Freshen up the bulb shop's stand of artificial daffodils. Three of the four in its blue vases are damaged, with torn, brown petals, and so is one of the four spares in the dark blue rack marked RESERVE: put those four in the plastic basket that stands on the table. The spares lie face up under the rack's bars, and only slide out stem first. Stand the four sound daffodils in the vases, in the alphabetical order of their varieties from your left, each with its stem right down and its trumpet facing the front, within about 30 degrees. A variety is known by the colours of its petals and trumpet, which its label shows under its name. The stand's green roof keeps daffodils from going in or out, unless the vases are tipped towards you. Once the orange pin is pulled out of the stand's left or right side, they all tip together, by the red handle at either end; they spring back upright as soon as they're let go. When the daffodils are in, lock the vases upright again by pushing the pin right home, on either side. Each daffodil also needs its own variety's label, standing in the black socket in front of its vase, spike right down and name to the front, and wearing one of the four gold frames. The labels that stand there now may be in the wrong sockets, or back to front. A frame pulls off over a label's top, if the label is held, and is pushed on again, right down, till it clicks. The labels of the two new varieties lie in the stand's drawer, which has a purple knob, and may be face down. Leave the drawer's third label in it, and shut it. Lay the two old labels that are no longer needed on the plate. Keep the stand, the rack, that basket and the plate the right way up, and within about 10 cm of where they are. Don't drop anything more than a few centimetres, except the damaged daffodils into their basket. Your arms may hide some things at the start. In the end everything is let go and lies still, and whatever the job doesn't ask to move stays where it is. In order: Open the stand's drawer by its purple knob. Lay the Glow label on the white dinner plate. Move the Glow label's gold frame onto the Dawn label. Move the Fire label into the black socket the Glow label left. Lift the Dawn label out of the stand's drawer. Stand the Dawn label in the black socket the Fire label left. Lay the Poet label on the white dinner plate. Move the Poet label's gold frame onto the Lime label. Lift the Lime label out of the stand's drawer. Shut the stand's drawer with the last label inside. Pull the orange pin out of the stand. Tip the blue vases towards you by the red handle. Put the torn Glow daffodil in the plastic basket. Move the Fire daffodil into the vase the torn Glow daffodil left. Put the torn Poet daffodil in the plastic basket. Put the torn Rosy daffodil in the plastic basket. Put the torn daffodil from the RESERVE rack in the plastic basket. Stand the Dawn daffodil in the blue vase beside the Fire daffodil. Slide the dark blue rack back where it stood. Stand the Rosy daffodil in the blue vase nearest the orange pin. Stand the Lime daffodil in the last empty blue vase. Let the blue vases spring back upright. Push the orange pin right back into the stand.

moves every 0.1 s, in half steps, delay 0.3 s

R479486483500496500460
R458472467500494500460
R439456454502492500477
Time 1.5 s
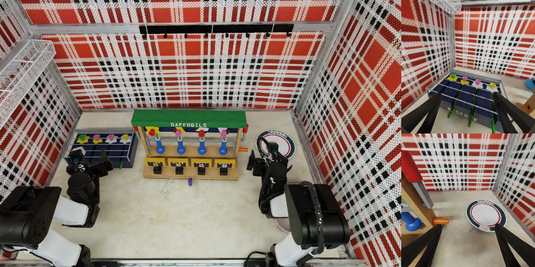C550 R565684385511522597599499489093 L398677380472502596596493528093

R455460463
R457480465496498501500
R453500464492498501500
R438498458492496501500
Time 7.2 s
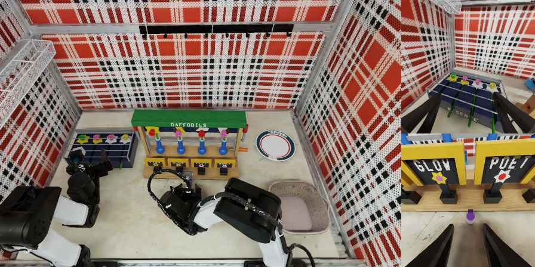C550 R491708363503549587600502495051 L398677380472502596596493528093

R506518521495500495500
R504516522497500494500
R502512524
R502512524
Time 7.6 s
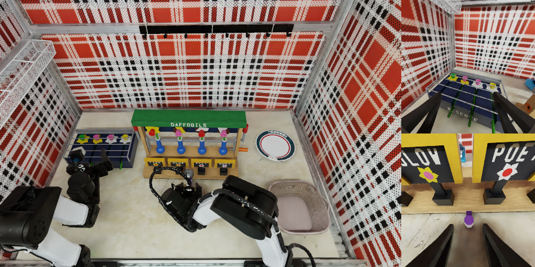C550 R492711365504551586600502494051 L398677380472502596596493528093

R503510520497498494500
R502508514497498494500
R502504510497498496500
R501504508
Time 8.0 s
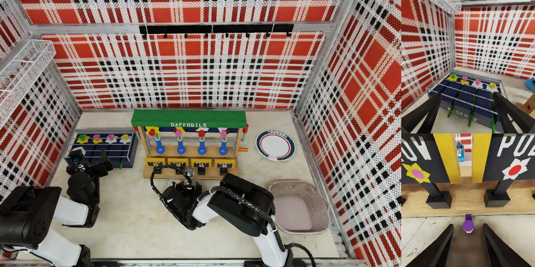C550 R492712367504551586600502494051 L398677380472502596596493528093

R501506508497498494500
R503506508497498494500
R503506506497498494500
R504506501
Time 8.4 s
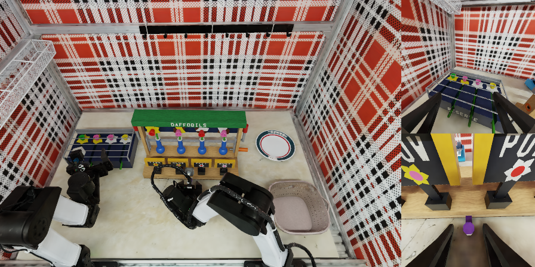C550 R491712368504551586600503494051 L398677380472502596596493528093

hold
hold
hold
hold
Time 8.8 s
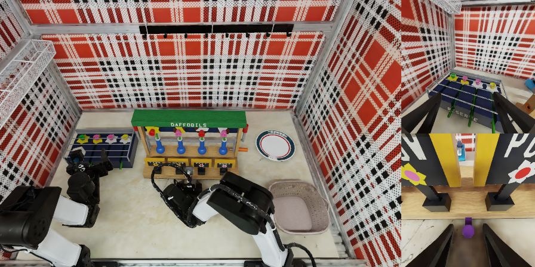C550 R492712369504551586600501495051 L398677380472502596596493528093

hold
R502500500500500500460
R502500500500500500460
R500500500500500500469
R500500500500500500485
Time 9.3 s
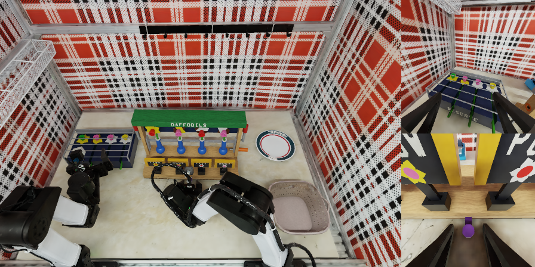C550 R492713368504552586600500495031 L398677380472502596596493528093

R500500500500500500485
R500500500500500500485
R498500474
R495500450
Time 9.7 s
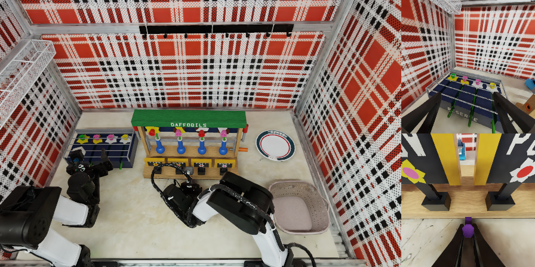C550 R492713369504552586600500495016 L398677380472502596596493528093

R498500429
R497500413
R498500409
R499500411
R499500435
R500500439
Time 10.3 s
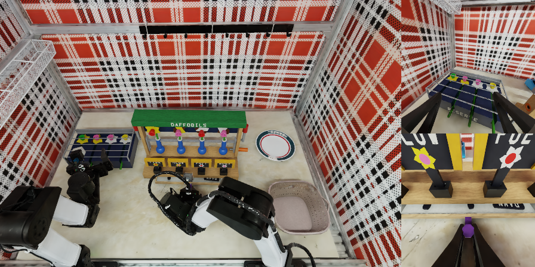C550 R491713359505551586600499495016 L398677380472502596596493528093

R500500443
R501500447
R502500451
R501500457
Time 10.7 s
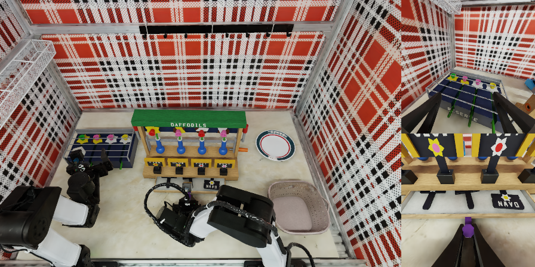C550 R491713351505551586600499494016 L398677380472502596596493528093

R501498461
R502498465
R501498471
R501498473
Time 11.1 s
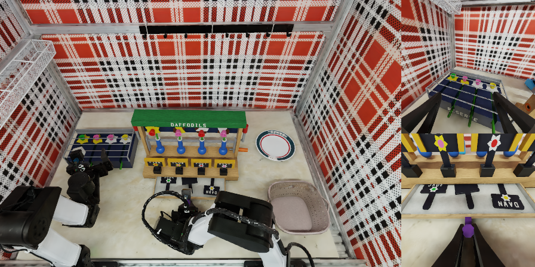C550 R491713345505550586600499494016 L398677380472502596596493528093

R501498473
R501498471
R499498474
R500498478
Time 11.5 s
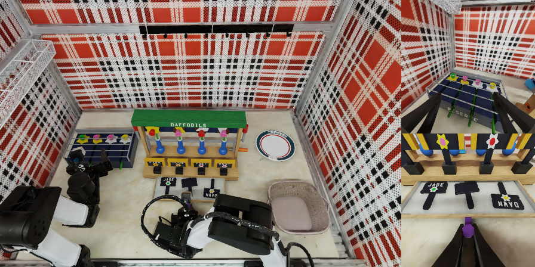C550 R491713343505550586600499494016 L398677380472502596596493528093

R501498484
R500498488
R500498488
R500498488
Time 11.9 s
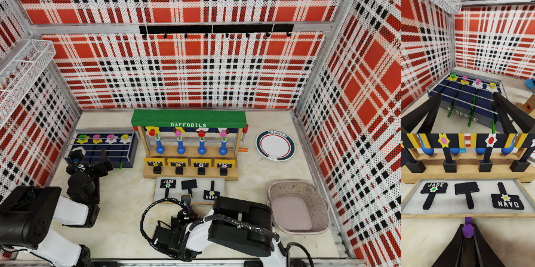C550 R490713341505550586600499494016 L398677380472502596596493528093

R500498488
R501498492
R501498494
R501498496
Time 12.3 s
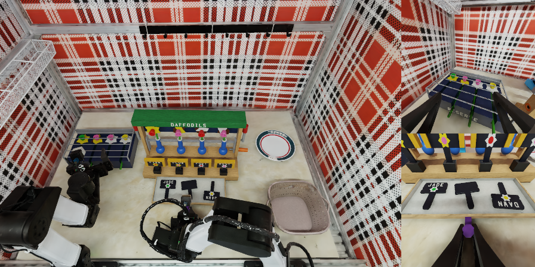C550 R490713340505550586600499494016 L398677380472502596596493528093

hold
hold
hold
R502498498498500500525
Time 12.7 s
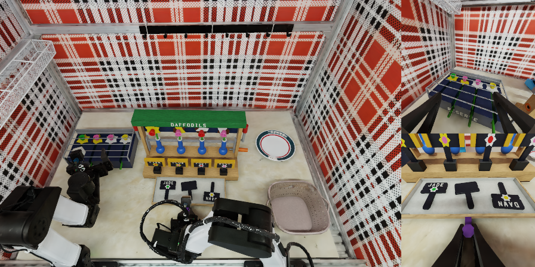C550 R490713339505551586600500495016 L398677380472502596596493528093

R502498500498500500525
R502498500498500500520
R501496504
R501496504
R501496504
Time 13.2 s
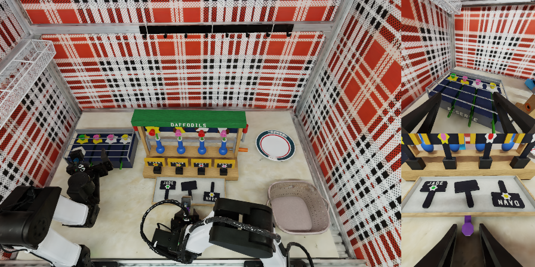C550 R490713339504553585600500495039 L398677380472502596596493528093

R502474498
R501450494
R495428497504500499495
R489418504504500501494
R473420541508496501500
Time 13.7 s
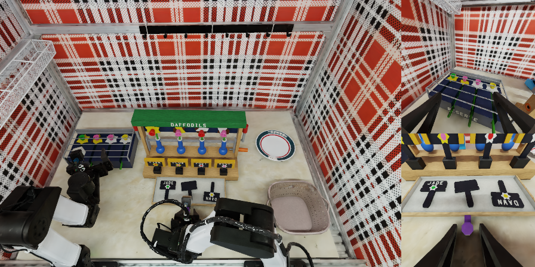C550 R491711338505553585600499495039 L398677380472502596596493528093

R460424574512494498500
R460444594515492495500
R457458601520490497500
R455472589520488497500
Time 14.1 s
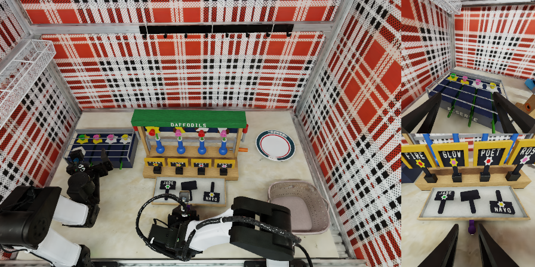C550 R488699341502552585600502496034 L398677380472502596596493528093

R458484564516488497500
R467500554516490497500
R472504550514492500500
R478512550514494500500
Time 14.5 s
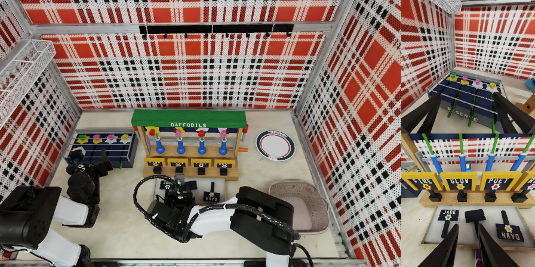C550 R485695354501545589600500499034 L398677380472502596596493528093

R486516545512496498500
R488516537510496498500
R487512531508496501500
R489512528508496501500
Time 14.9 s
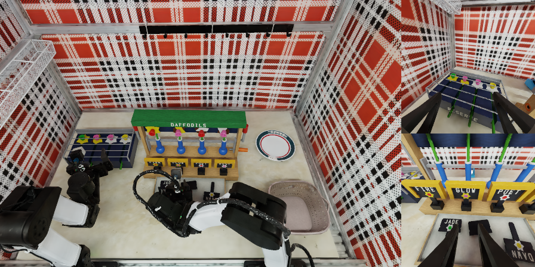C550 R482695361499540592600499501034 L398677380472502596596493528093

R491514528506496501500
R493518528506496499500
R494518525506498499500
R493516519
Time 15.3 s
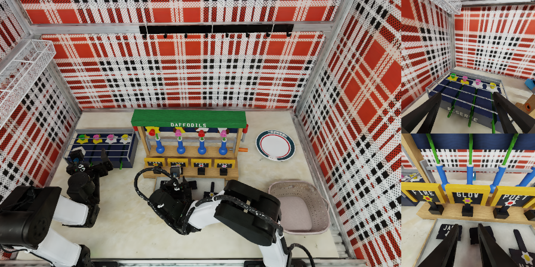C550 R481696364498536593600499503034 L398677380472502596596493528093

R494512513
R496510511
R496510511
R497510509
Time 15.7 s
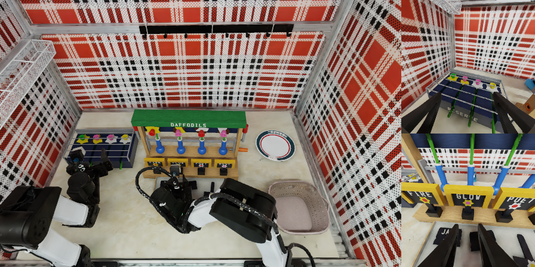C550 R481697366498535594600498503034 L398677380472502596596493528093

R497512509
R499510508
R497506505
hold
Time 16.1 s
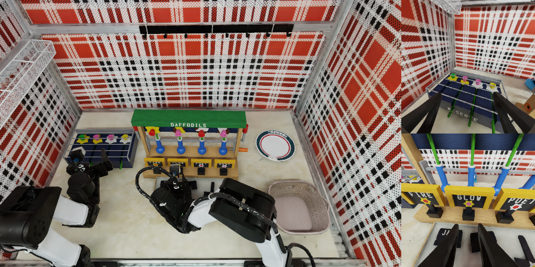C550 R481697367498534594600498503034 L398677380472502596596493528093

hold
hold
hold
hold
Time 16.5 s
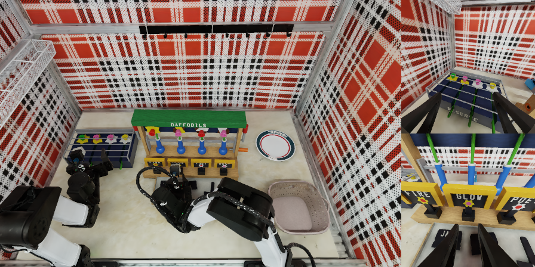C550 R481698367498534594600498503034 L398677380472502596596493528093

R499504516500504500500
R499506531502506502500
R498506535502508502500
R500500535503508504500
R497494529503506504500
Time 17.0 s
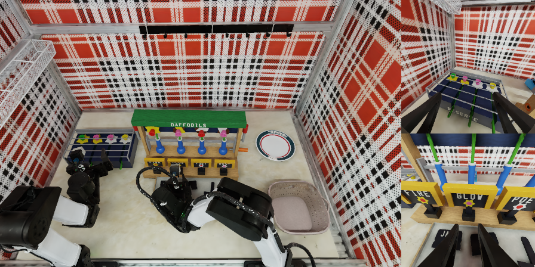C550 R481700369499534594600498502034 L398677380472502596596493528093

R496492525503506504500
R496494523503506504500
R498496521503506504500
R499498520
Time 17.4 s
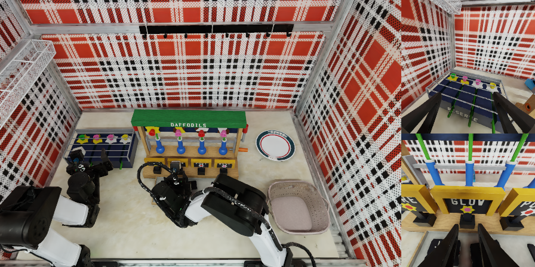C550 R481700373502534594600498499034 L398677380472502596596493528093

R502498522502506502500
R501496518
R498492513
R499492506
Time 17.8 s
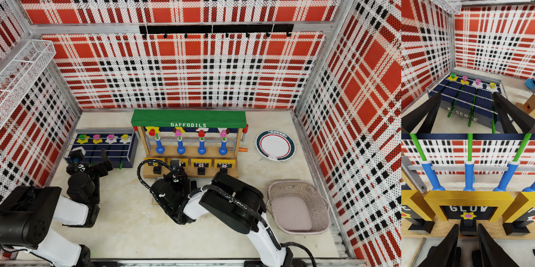C550 R481701376504533594600499497034 L398677380472502596596493528093

R497492505
R499492504
R499492504
R499492504
R501494504
R502496502
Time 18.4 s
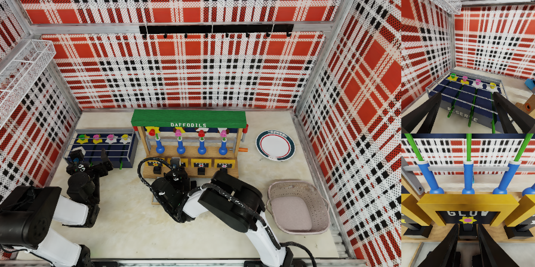C550 R481701377504533594600499496034 L398677380472502596596493528093

hold
hold
hold
R502500500500502500466
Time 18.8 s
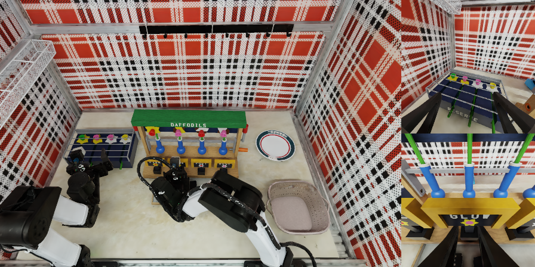C550 R480700377504533594600500496034 L398677380472502596596493528093

R502500500500500500466
R502502500500500500488
R500502498498500500488
R500502498498500500488
hold
